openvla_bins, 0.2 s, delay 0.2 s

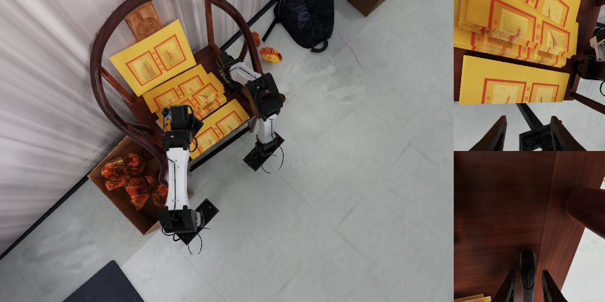R 53 -309 1199, 17 5 98, 74 -66 -9, 30. L -133 -104 978, 12 -28 95, 60 -75 -29, 50. Camera 1602, 0 -18 -98

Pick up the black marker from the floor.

124 137 91 129 127 128 81 128 128 128 128 128 128 136
